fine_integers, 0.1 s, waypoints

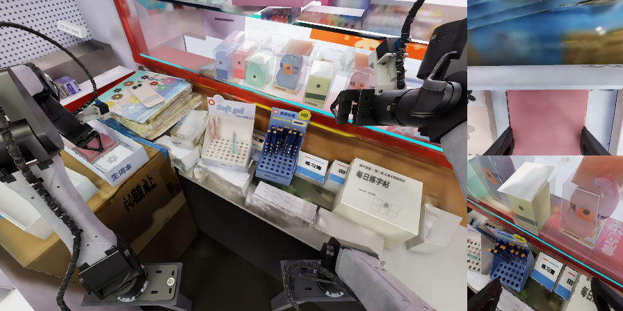R 277 -276 196, 82 0 -58, 0 -100 0, 93. L 371 442 -7, 18 -11 -98, -56 -83 -1, 65. Camera -82 2 454, 65 -2 -76, -2 -100 1
27681,-27580,19642,27843,13,14460,9320,37146,44160,-702,29386,-9027,3119,6548

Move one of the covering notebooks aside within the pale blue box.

27681,-27578,19650,27840,16,14464,9320,37167,44103,-687,29419,-8985,3021,8484
